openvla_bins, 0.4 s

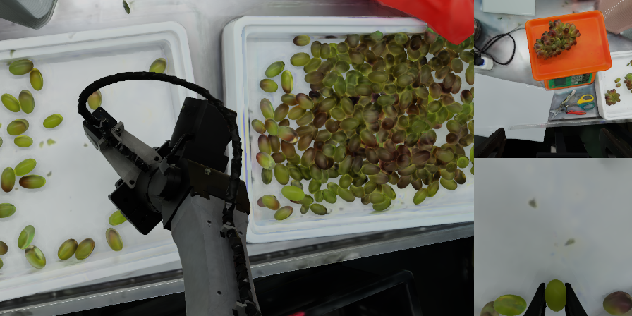R -126 32 1062, -38 -2 92, 68 -68 27, 21. L -534 104 504, -35 -49 80, 93 -5 37, 93. Camera 1054, 39 2 -92

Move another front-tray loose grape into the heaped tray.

128 128 128 128 128 128 43 128 128 128 128 128 128 255
